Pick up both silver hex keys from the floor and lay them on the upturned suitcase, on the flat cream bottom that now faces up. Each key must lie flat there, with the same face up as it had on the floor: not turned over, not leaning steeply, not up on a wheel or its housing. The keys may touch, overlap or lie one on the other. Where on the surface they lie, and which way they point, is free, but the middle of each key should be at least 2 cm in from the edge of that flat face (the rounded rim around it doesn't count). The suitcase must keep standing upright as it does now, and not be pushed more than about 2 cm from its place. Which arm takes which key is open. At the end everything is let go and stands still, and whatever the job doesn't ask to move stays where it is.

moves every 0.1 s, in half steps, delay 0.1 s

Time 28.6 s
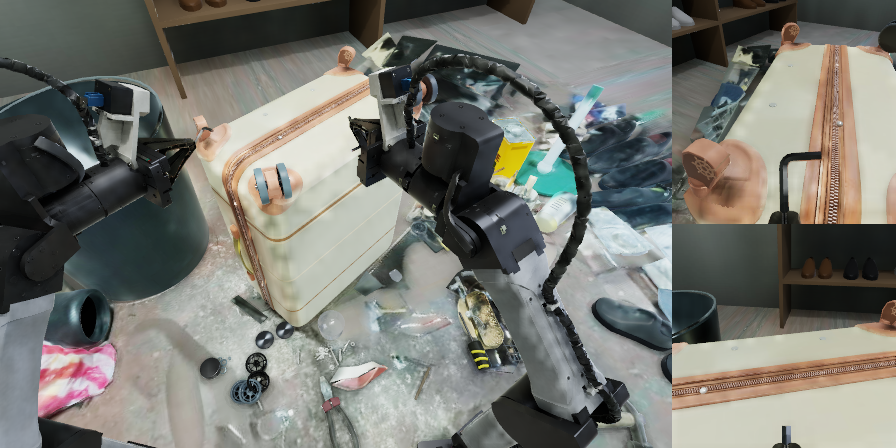C551 R504577361445506583583500555003 L447580352553515584585499447003

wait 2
R490502517 L513506514497502503497
R482504534 L524512529495504504497
R468510556 L540518550493506505497
R458518573 L547530567492508506497
R452522578 L550536574492506506497
R453518578 L548534575493504505497
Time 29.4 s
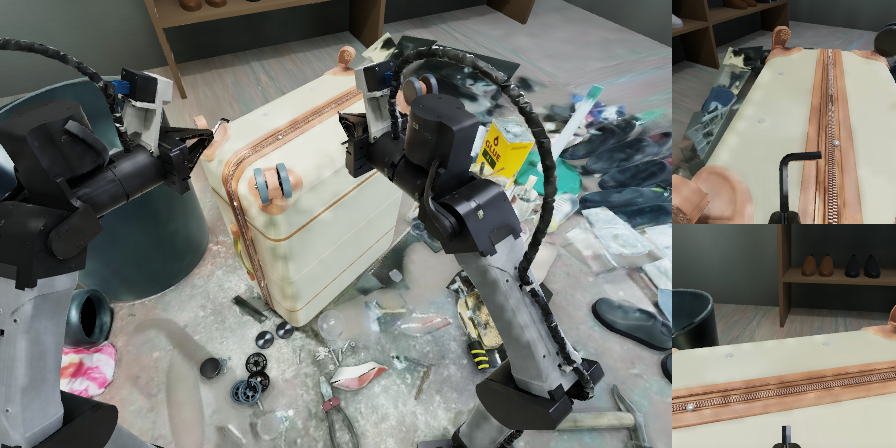C551 R500579369445507583583500555003 L454580359556516581583498444003

R461512565 L543528562
R468508556 L536524552
R477504541506500504498 L526522539
R482502534506500504498 L520516530503500501497
R490506522 L511518519501500502497
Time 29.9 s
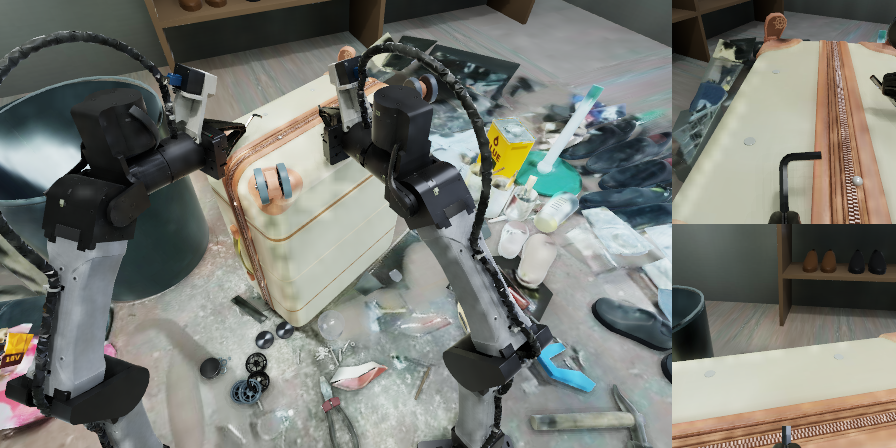C551 R492584380445508583583500555003 L462586370557519580582498442003

R493512518503500501498 L508522512
R494512516 L502502499
R500508509 L499502494
R501508506
R501508506
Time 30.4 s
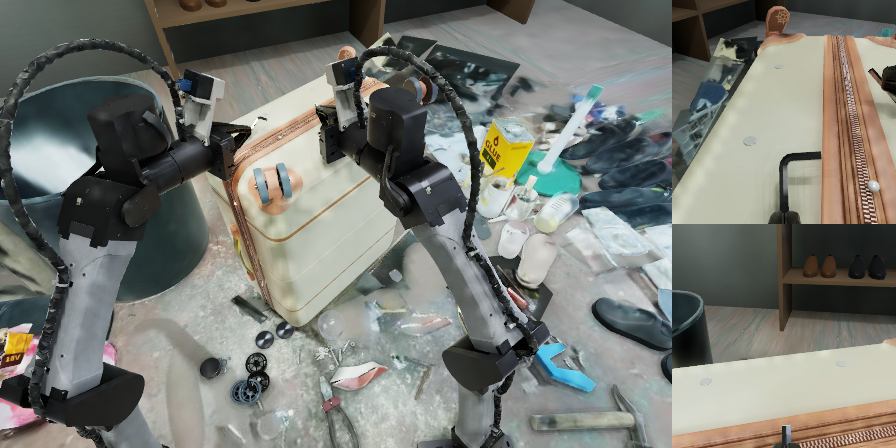C551 R491584381445506583583500555003 L463589372557518580582499443003

R501508506
R501508506
R501508506
R501508506
R501508506
R500508504
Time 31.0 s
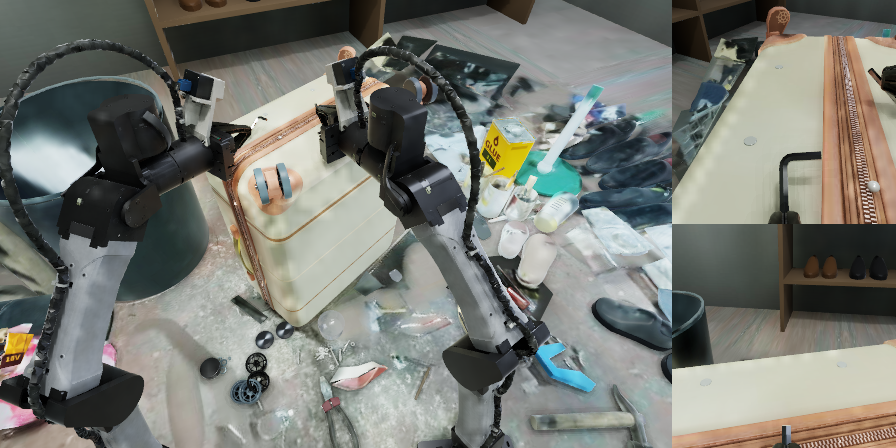C551 R491584382444505583583500556003 L463589372557518580582499443003

R502508504
R502508504
R501508502
R501508502
R500508500
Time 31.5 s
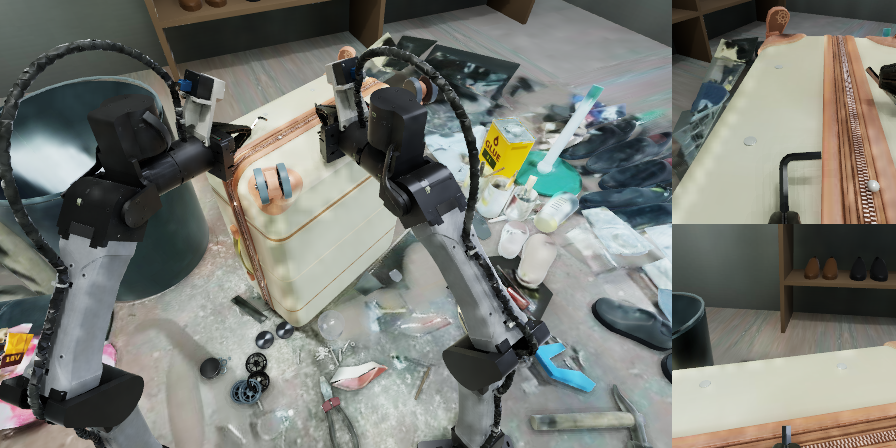C551 R491584382444505583583500556003 L463589372557518580582499443003

R500508500
R500508500
R500508500
R501508502
R501506502
R500506500
R500506500
R500506500
R500506500
R500506500
R500506500497500499518 L500502500498500501518
R500504500498500501518 L501502502498500501518
R500504500500500500513 L501500502498500501513
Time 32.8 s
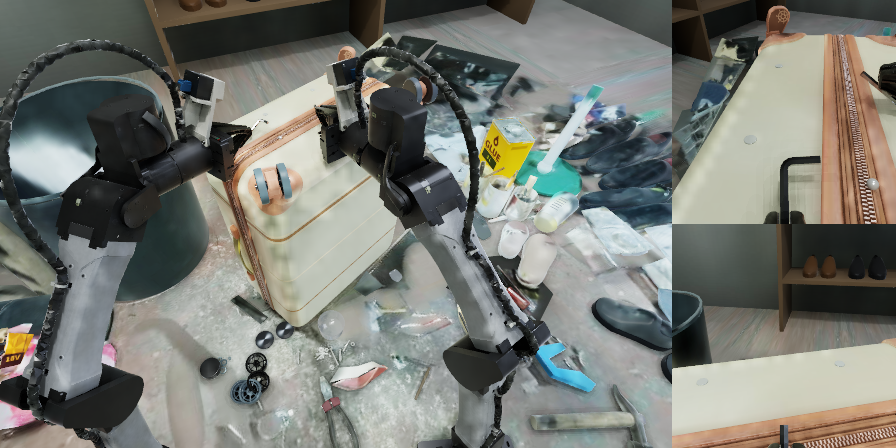C551 R492585382446506584584500555013 L462589372556519580582499443013

R492502497
R490502498 L503498507
R490502498 L505500511
R490504498 L505504511
R490504498 L503500507
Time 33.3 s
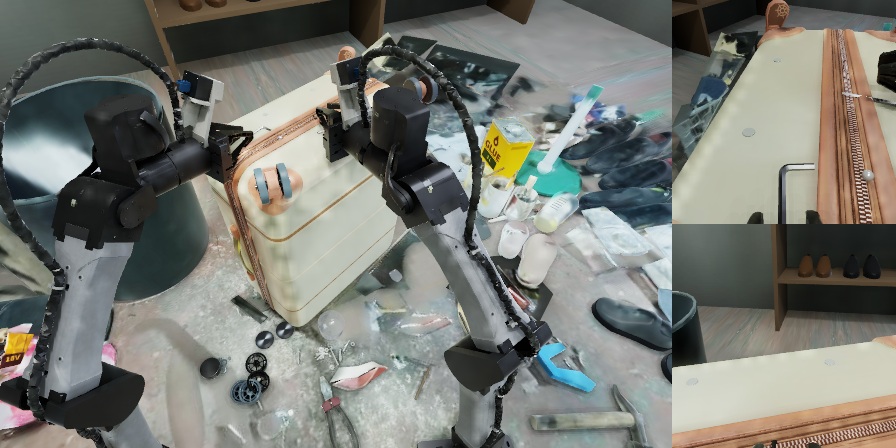C551 R493585383446506584584500554019 L462589371556521580582499443020

R502496484 L494492492
R511488471 L486486478502502499500
R536480434 L460476439
R559468402 L437468401
R565460390 L426464386
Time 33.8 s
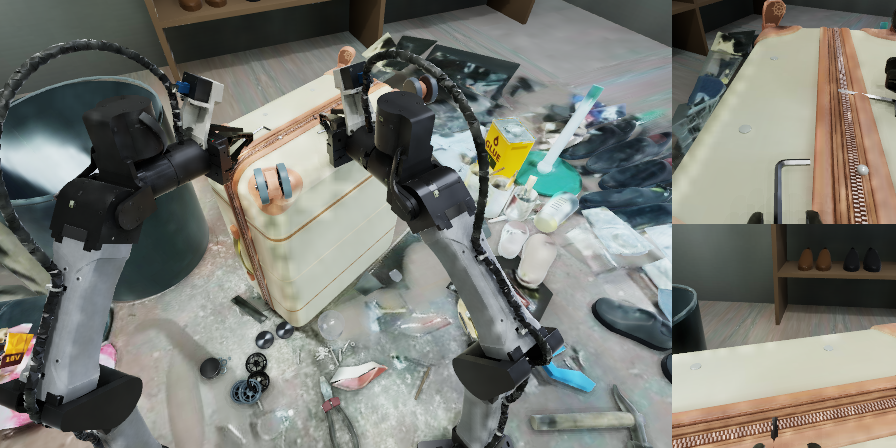C551 R495587379446510584584500554019 L461589368557522579581498442020

R561444396510498507500 L427456390507500497500
R544436426516498511500 L450466422507502497500
R529438448517498510500 L468490453
R516444471517498510500 L484504483
R509446481516498511500 L491512495
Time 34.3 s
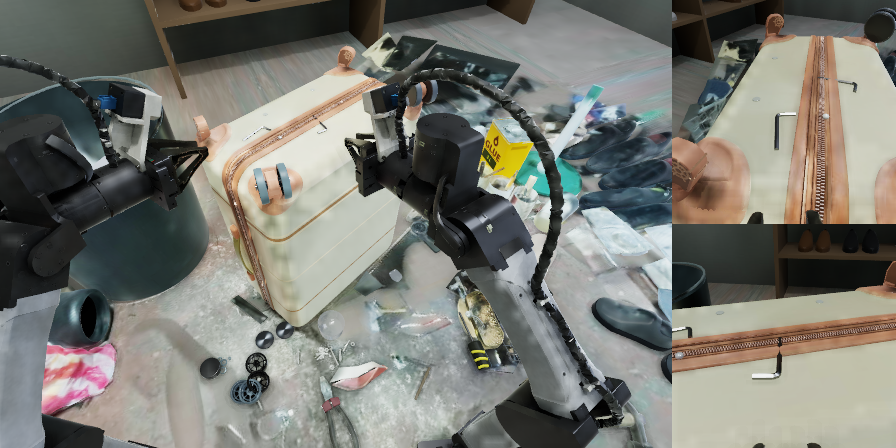C551 R505587364447515583584500554019 L450582351557518580581499442020

R506444484516498512500 L493506494
R508440483519498513500 L493502494
R507438486519498513500 L491500495
R509436485519498513500 L492500497
R509436485519500513500 L491496495
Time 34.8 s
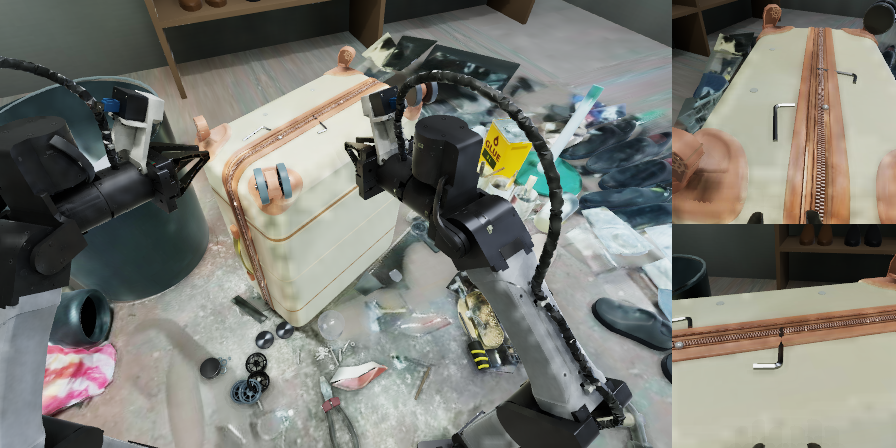C551 R505588364446516583584499555019 L450584352558520579581498441020

R509438485519500513500 L495494493
R509446490516500512500 L496492491
R506460493512500508500 L499492492
R502482499506500504500 L498494496
R498500505
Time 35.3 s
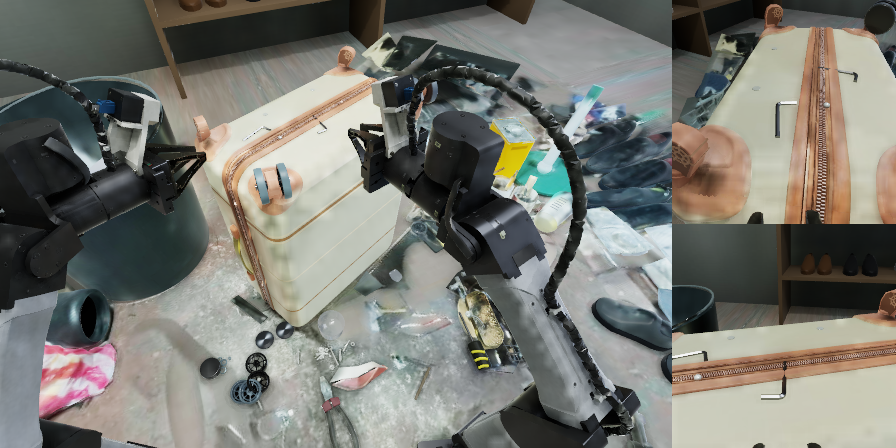C551 R506579361445505583583499555019 L449583351558519579581498442020

R496512506
R496514506
R496514506
R498514505
R498514505
R498514505
R498514505
R498512505
R498510505
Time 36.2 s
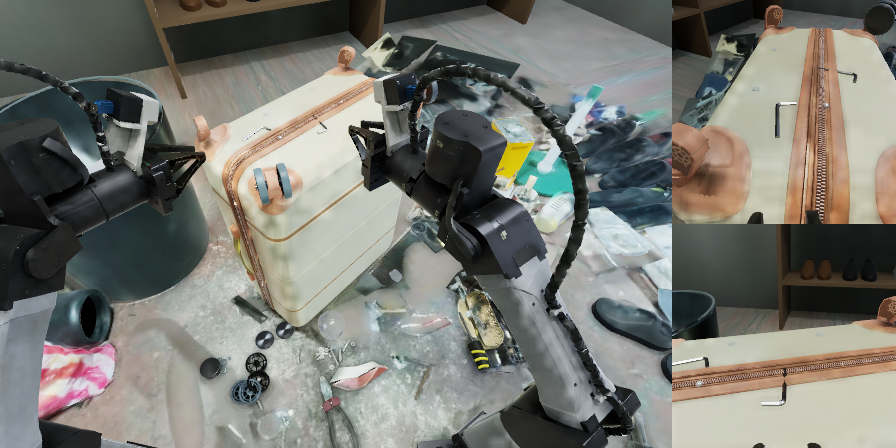C551 R506579361445505583583499555019 L449583351558519579581498442020

R499506503
R499506503
R499506503
R499504503
R499504503
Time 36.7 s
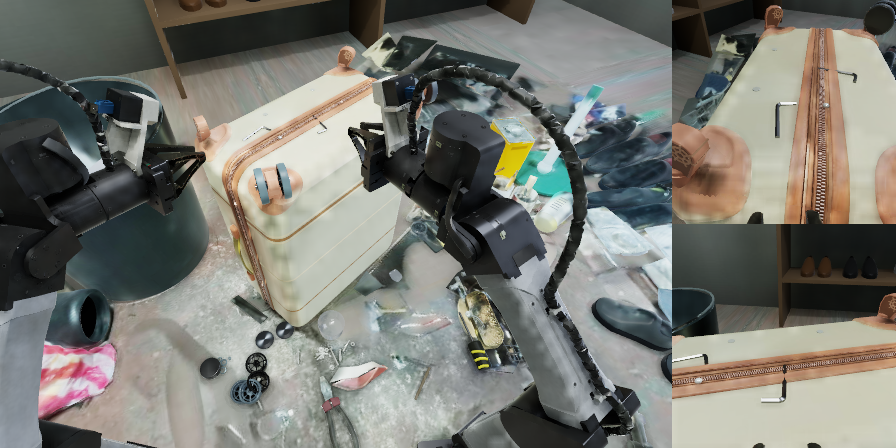C551 R506579361445505583583499555019 L449583351558519579581498442020

hold
hold
hold
hold
hold
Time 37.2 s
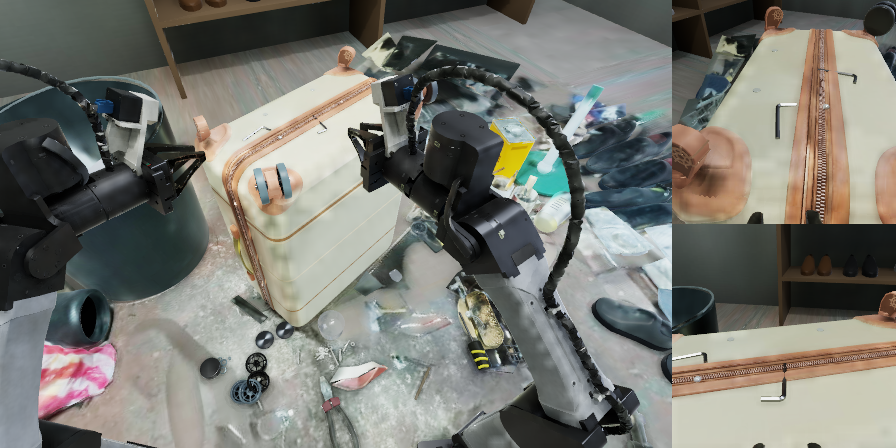C551 R506580361445506583583499555019 L449583351558519580581498442020

hold
hold
hold
hold
hold
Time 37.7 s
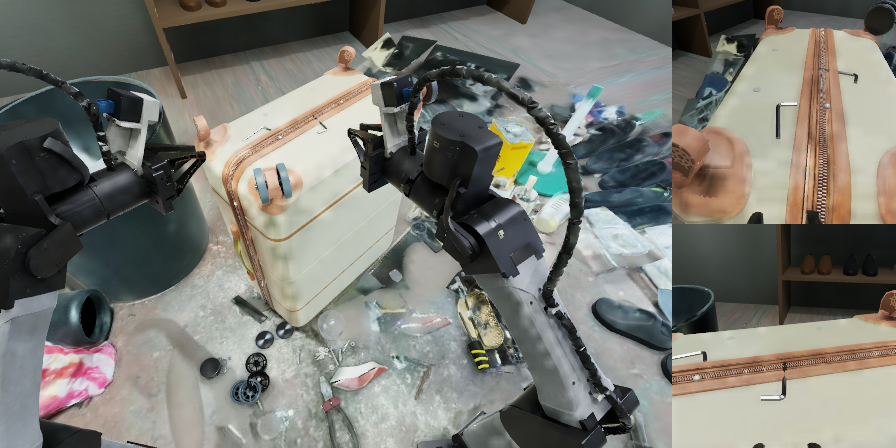C551 R506580362445506583583499555019 L449583351558519580581498442020

hold
hold
hold
hold
hold
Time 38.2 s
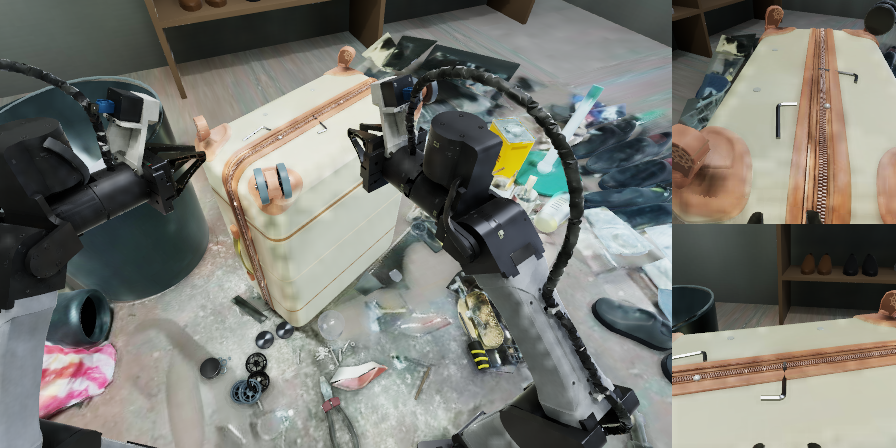C551 R505580362445506583583499555019 L449583351558519580581498442020

done
